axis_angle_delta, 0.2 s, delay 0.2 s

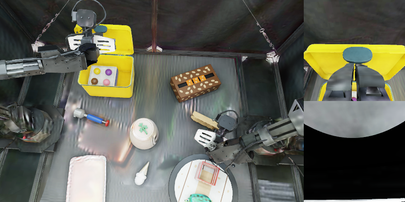R 8 -271 26, 50 -21 -84, 41 91 2, 20. L 305 197 265, 86 0 -51, 1 -100 0, 0. Camera -189 -24 871, 37 2 -93, 6 -100 0

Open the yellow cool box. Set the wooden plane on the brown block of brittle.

right position: 0.2 -0.4 -0.2; rotation: -0.73 -0.10 -0.67 0.8; gripper: 0.5
left position: 2.2 -0.7 -0.2; rotation: -0.06 0.98 -0.21 2.8
